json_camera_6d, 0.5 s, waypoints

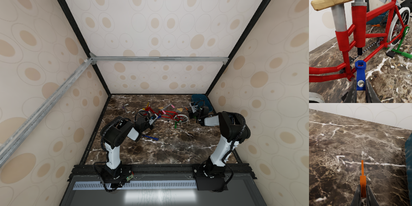R 333 76 915, -30 -28 91, 93 -30 22, 9. L 15 139 812, 71 -34 61, 63 70 -34, 14. Camera 793, 1 -65 -76
{"right": {"position": [0.333, 0.076, 0.915], "rotation": [-0.216, -0.910, -0.355, 0.928, -0.305, 0.216], "gripper": 0.009}, "left": {"position": [0.015, 0.139, 0.812], "rotation": [0.316, -0.625, -0.714, 0.626, 0.702, -0.339], "gripper": 0.014}}

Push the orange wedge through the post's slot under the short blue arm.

{"right": {"position": [0.334, 0.077, 0.916], "rotation": [-0.218, -0.909, -0.355, 0.928, -0.306, 0.214], "gripper": 0.000}, "left": {"position": [0.028, 0.132, 0.823], "rotation": [0.317, -0.633, -0.706, 0.626, 0.699, -0.346], "gripper": 0.000}}
